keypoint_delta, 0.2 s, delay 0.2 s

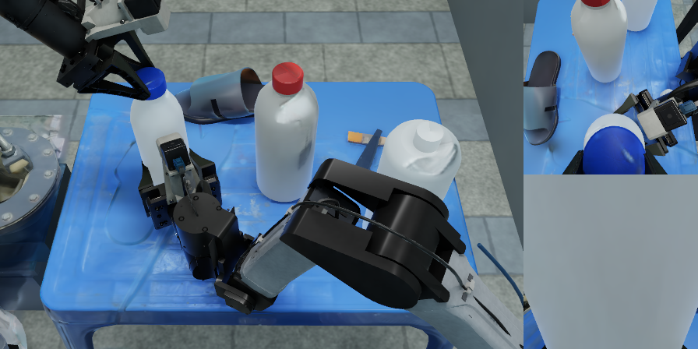R -148 637 479, -41 2 91, 91 2 41, 64. L -154 474 483, 66 75 -1, -2 1 -100, 41. Camera 722, -1 81 58, 100 1 0

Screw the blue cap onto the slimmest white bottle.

R500500500536501516463499484 L500503500496502451497504548
